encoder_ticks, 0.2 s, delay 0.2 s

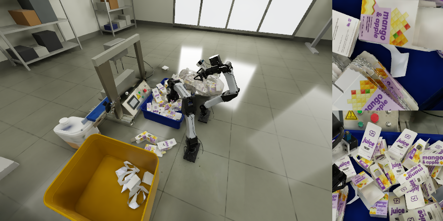R joints -9 51 107 -89 -6 -10, 143 -224 440, 85 -2 -53, 2 -100 7, 95. L joints -45 114 115 -77 0 -4, 307 -84 199, 17 -18 -97, -66 -75 2, 55. Camera -44 810 1017, 30 -65 -70, -91 -42 0
1945,2625,3268,1036,1976,1940,95,1540,3342,3358,1172,2054,2005,55

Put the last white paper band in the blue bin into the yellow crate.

1945,2625,3268,1036,1976,1940,95,1480,3342,3330,1146,2046,1992,55
